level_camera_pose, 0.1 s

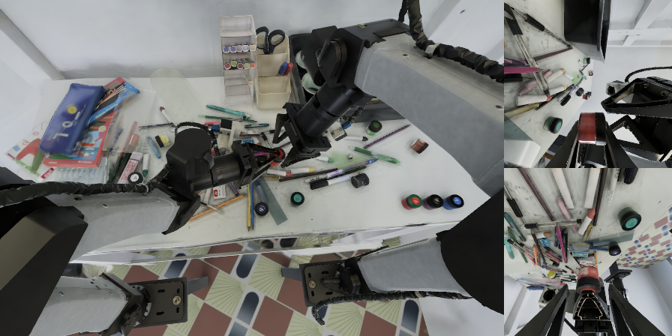R 76 428 224, -42 89 -16, 30 -2 -95, 55. L 56 448 218, 91 22 36, 20 -97 10, 30. Camera 564, 3 92 40, 100 -3 0
R519607306458589484530498405055 L514612305591522536520403510030

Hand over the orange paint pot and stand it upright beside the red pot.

R518611306458589485530498404056 L514612305591522536520403510023
